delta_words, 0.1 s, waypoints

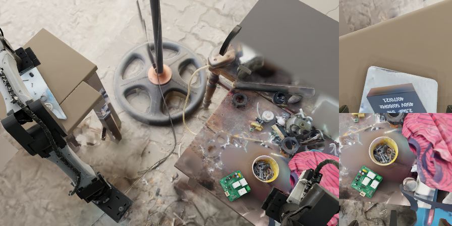R 301 809 53, 23 90 38, 86 0 -51, 76. L -487 879 472, -19 94 28, 82 0 57, 93. Camera 1067, 0 94 34, 100 0 0

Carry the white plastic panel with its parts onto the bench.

R away 1 tipaway 0 open 1 L down 4 away 4 tipaway 1 tipleft 1
